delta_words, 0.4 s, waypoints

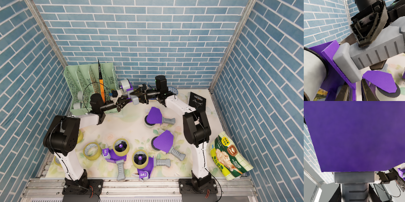R -106 609 538, -99 8 -12, 11 96 -26, 32. L -133 653 558, 91 -1 41, 40 18 -90, 19. Camera 880, 1 77 64, 100 -1 0

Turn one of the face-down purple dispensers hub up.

R up 1 near 1 tipaway 0 close 32 L down 12 away 3 tipnear 2 close 19
